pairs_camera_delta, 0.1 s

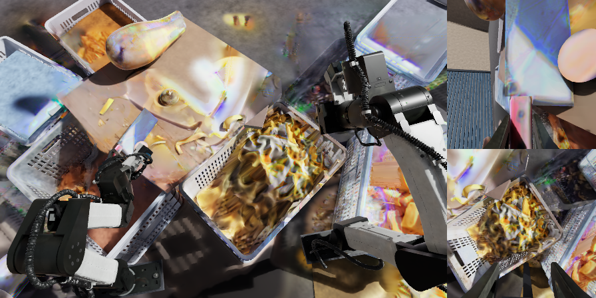R 256 -78 672, -6 -6 100, 98 -19 5, 54. L -341 16 879, -36 -63 69, 42 55 72, 24. Camera 1227, -3 -39 -92

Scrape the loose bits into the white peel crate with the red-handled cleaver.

R: position x=+0 y=+0 z=+0 grip=+1 | L: position x=+24 y=+30 z=-3 rotation rx=-3.9 ry=-4.4 rz=-7.1 grip=-24
